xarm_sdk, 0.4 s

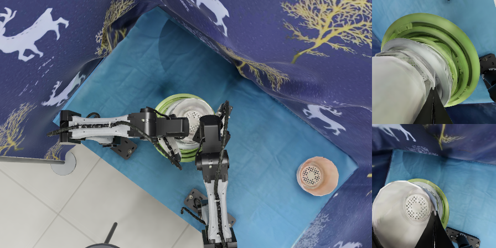R 229 -52 289, 43 25 -87, 23 -96 -17, 2. L 148 50 231, 20 -17 -96, -81 52 -26, 1. Camera 72 -69 1690, 8 6 -99, 59 -80 0
right.set_servo_cartesian([229.1, -51.5, 289.3, -169.1, -28.0, 8.2])
right.set_gripper_position(15)
left.set_servo_cartesian([148.2, 49.5, 230.6, -164.9, -1.8, -123.4])
left.set_gripper_position(13)

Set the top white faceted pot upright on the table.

right.set_servo_cartesian([233.5, -49.8, 292.0, -168.6, -29.1, 7.7])
right.set_gripper_position(0)
left.set_servo_cartesian([142.6, 55.2, 226.7, -167.2, -1.7, -123.8])
left.set_gripper_position(0)
